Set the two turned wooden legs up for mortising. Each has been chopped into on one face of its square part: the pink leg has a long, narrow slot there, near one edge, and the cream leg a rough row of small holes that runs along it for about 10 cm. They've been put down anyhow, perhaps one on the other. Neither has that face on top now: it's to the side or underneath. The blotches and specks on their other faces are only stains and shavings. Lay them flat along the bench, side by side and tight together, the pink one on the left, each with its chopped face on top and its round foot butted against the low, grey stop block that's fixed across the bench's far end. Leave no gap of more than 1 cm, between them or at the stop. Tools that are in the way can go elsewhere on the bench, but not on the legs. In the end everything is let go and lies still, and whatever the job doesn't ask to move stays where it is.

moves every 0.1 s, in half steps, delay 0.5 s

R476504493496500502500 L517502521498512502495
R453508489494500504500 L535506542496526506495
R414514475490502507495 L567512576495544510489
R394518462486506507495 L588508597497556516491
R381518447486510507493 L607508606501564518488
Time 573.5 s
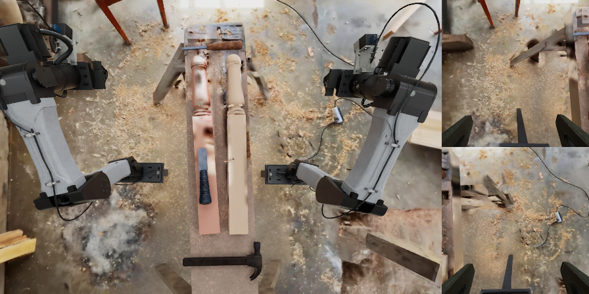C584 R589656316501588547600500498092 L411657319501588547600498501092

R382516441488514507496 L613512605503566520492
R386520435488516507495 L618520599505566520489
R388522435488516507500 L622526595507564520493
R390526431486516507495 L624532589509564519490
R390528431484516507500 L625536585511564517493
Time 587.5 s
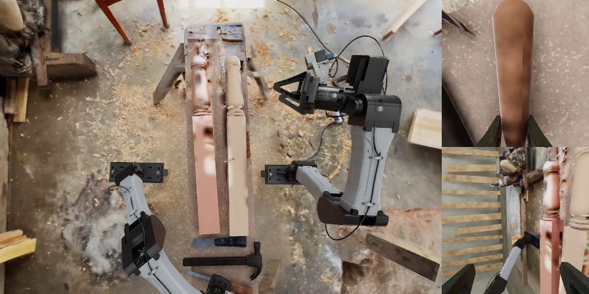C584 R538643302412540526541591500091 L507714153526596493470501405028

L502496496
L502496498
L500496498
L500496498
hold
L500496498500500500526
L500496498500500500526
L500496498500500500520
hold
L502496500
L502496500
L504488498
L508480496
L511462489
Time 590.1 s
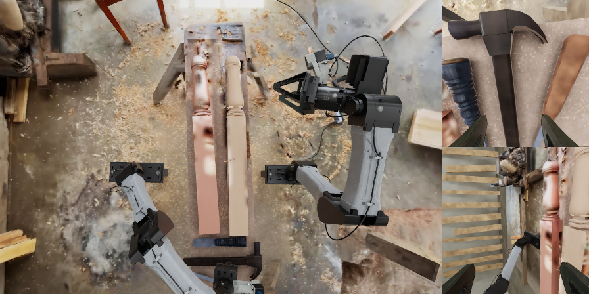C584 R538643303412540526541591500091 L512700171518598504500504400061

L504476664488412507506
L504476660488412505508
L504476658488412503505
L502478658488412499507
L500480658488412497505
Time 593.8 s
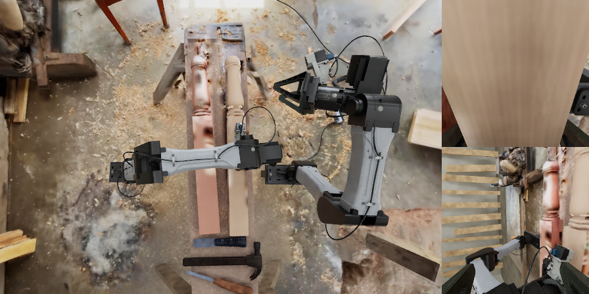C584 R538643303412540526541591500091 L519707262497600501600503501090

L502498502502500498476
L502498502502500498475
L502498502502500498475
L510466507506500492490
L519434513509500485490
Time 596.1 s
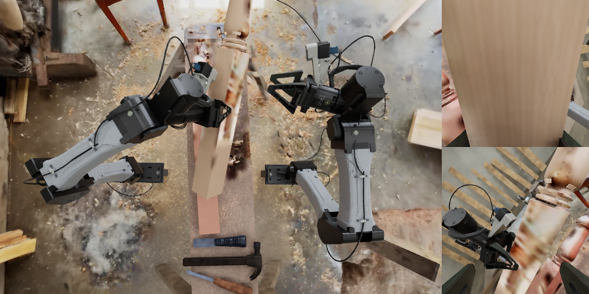C584 R530631304405506530525573564091 L503654296570566527571441460064

R468490466533480510500 L474342427595560450490
R457490489521484511500 L473358421592558456490
R455494513502490508500 L473368417582552463490
R456490531494496506500 L471372418574546465490
R473482522498502506500 L473368421564536468490
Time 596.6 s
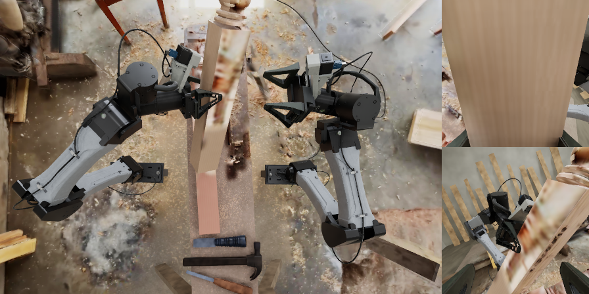C584 R525621295402486512507531595091 L500639301591531527541444428064

R489480511502504508500 L474366427556528471490
R498484502502506506500 L474368433552520471490
R498488502500504506500 L474370439550516471490
R498490500 L473370444548514471490
R498490500 L473370444548514473490
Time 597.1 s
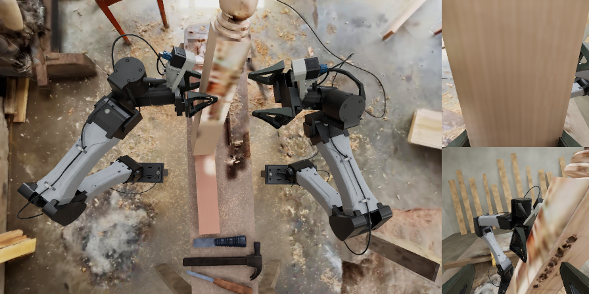C584 R517620293402482499495520598091 L499637300598515512517459410064

R498492500 L475378445547514475490
R498494500 L481394453539512478490
R500496498 L488416469527508484490
L495440488515502491490
L500470506504496496490
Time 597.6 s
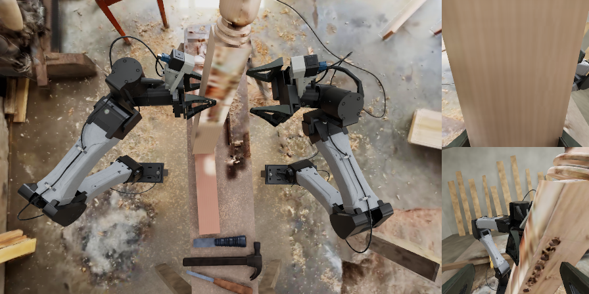C584 R516619294402480500496518598091 L498635298599511508512464408064

L505494518496492500490
L507512524490490503490
L507514524490490503490
L507510522490492503490
L507510518492494502490
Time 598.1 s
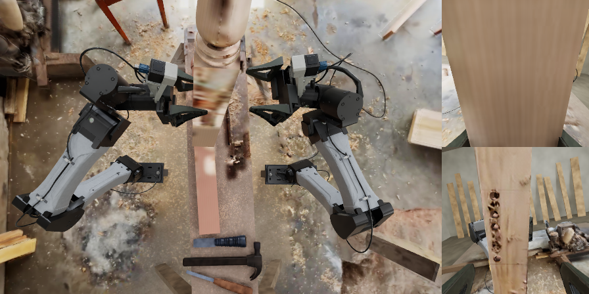C584 R516618295402479501497519598091 L495620289600499499499484401064

L507510512494498502490
L502506506
L500500500
L500498494
L500496492
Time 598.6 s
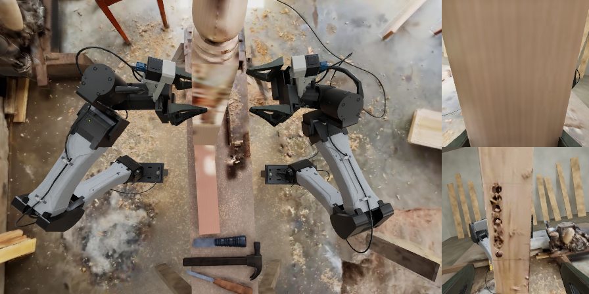C584 R516618294402479501497519598091 L495619291600499502502483402064

L500496492
L498496494
L498496494
L500496494
L500496494
L500496496
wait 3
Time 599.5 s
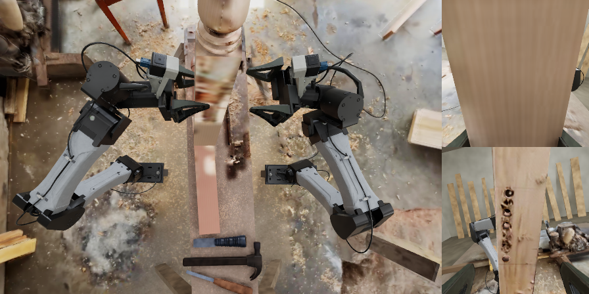C584 R516618294402479501497519598091 L496621293600500504504479402064

R480510503494502508500
R460520506487504517500
R455522515483506515500
R460520531483510509500
R468498532490512505500
R472486526496512504500
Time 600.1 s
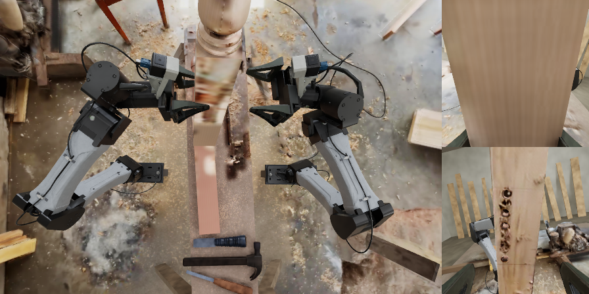C584 R516617294402478500496518598091 L496621292600500503503480402064

R473476522502510504500
R473474518506510506500
R465482520504510502500
R459488521502508500500
R461484520502508502500
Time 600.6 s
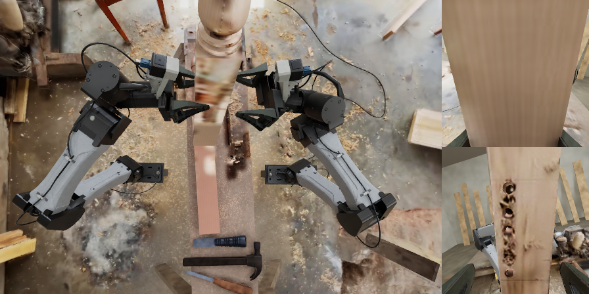C584 R508618292404472500493523597091 L496621292600500503503480402064

R465480520504510502500
R477488519502510502500
R489492519502508502500
R495498518502508500500
R495498516502506500500
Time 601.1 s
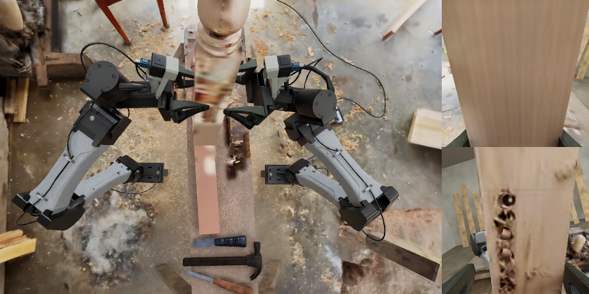C584 R501614292404471500493522597091 L496620292600500503503480402064

R495498514
R495500514
R495502512
R496502508
R498500504
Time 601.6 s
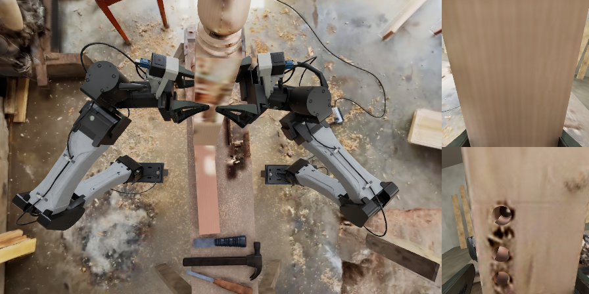C584 R498612293405470501494522597091 L496620292600500503503480402064

hold
hold
hold
hold
R500502500498500500460
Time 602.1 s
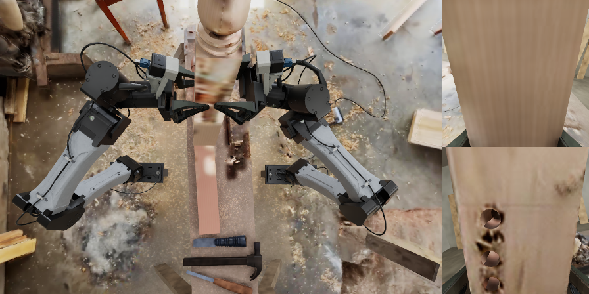C584 R497612295405470503497521598091 L496620292600500503503480402064

R500500500498500500460
R500502500498500500469
R500502502498500500476
R500502502498500500476
R500502502500500500476
R508482498502502504490 L498502500500500500527
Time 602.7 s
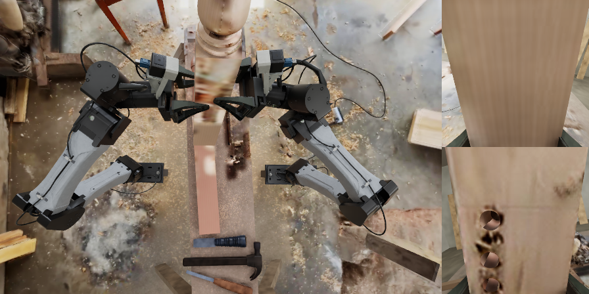C584 R497612295405470503497521598067 L496620292600500503503480402064

R516462493507506510490 L498500500500500500527
R529428484515510519490 L474514500496500502521
R555376477526520536490 L467572510481506515500
R565356484520532539490 L439592522467504518500
R571346482514536537490 L420612531453500521500
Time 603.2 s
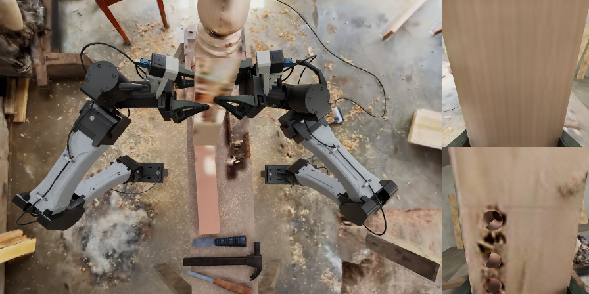C584 R497612294405470503497521598064 L496619292600499503503482402066

R569354478500540528490 L445658555420484529500
R570346460497536522490 L482702595384470533500
R576338435501530518490 L499726620370454538500
R579324419511526519490 L492732631370436544500
R583318417515524519490 L479730619379428553500
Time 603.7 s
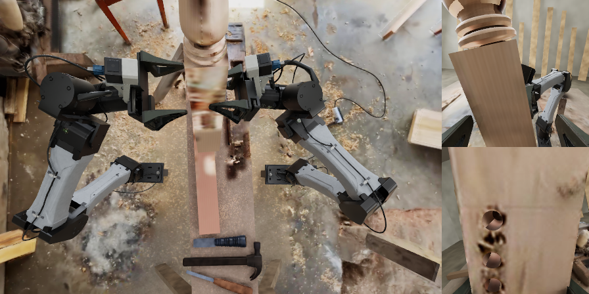C584 R494618293403478499493527596064 L482606288599489510509497400091

R581322423517522519490 L468722602387424559500
R572350433513520515490 L461712585394424567500
R559372452509522511490 L454710571394424573500
R550390469504524508490 L451698559402430574500
R539402484500528508490 L449688547410434574500
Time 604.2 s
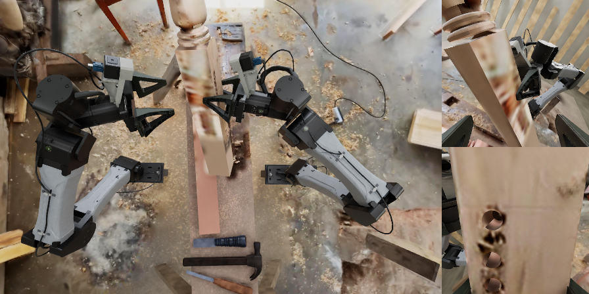C584 R494636298404514525529558576064 L474625293594515529533454417091

R524418497496528506490 L454664533426444565500
R510438505494530502490 L459646521437454558500
R506458508490532497490 L466620508453468543500
R501474510488534493490 L474610504458478535500
R499482510488536493490 L478606497462486530500
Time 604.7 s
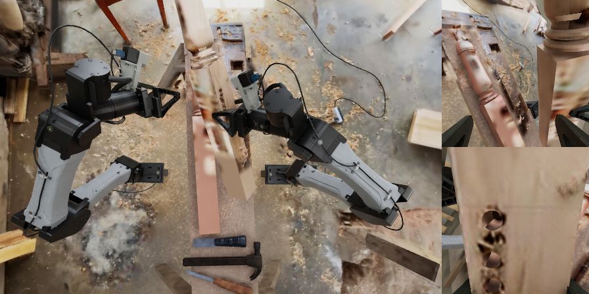C584 R502651291421552533560555558064 L469646302566562541575442468091

R495488514491538491490 L484606495460490529500
R499494514495540486490 L486606493460492527500
R503506516499542480490 L487606491460492527500
R501520518503538482490 L490594493467494522500
R499536520507534486490 L489578491475496518500
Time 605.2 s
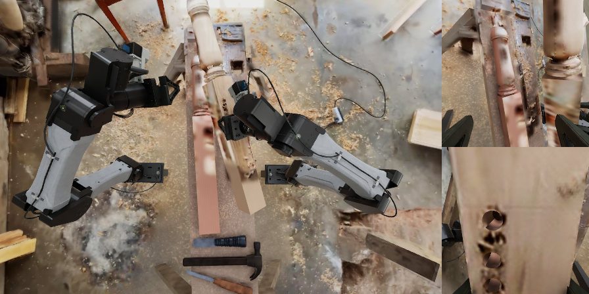C584 R508671289454584529587535534064 L465653307547578542587451492091

R491536523512524499490 L491556491481498511500
R493544520514514507490 L496534492488500507500
R499536514514508507490 L498518496494500502500
R501522510512504505490 L498508498
R500504506510502505490 L500504498
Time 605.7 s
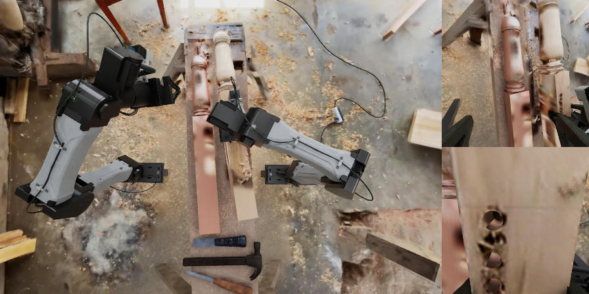C584 R513690287493598520599504512064 L464661307540585534591458500091

R496492508508502507490
R496474534516504507490
R500466558524508507490
R501460576528508506490
R504456594532510504490
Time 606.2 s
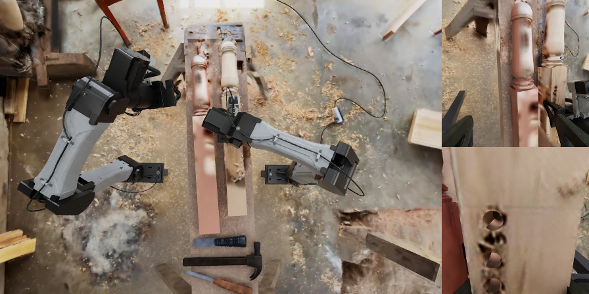C584 R514705287501598520600498505064 L463666306536589529592462503091

R502454598532508504490
R502454594530508502490
R501458578530506502490
R501460574528506502490
R498480538514502501490
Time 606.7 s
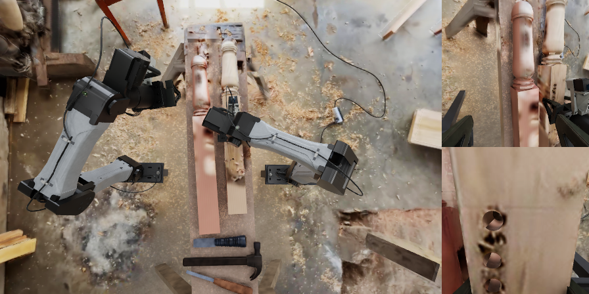C584 R514707289501598521600498505064 L463666306536589529592462503091

R496498504498496502490
R494498506
R494496508
R494496508
R494496508
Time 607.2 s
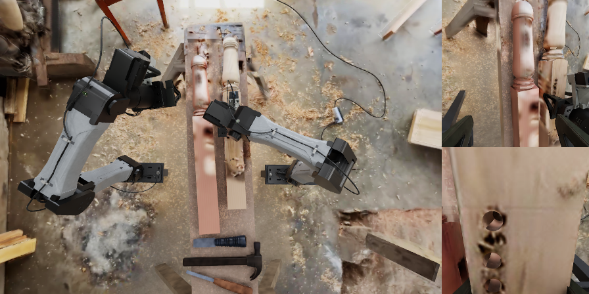C584 R515707292501598520600498504064 L463666306536589529592462503091

R494496508
R494496508
R494496508
R494496508
R496498508
R496498508
R496496508
R496496508
R496496508
R496496508504498500526
R496496508506498500526
R496498506504498500519
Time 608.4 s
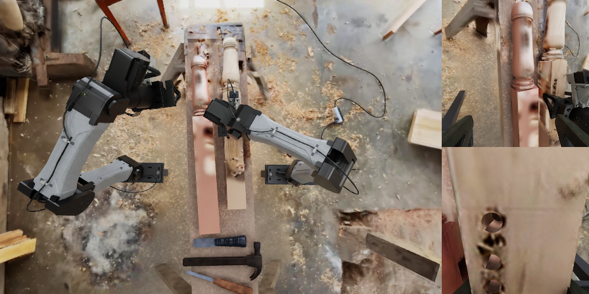C584 R515707292501598519600499504064 L463666306536589529592462503091

R508506494
R507508490
R507508490
R506496494
R502486496
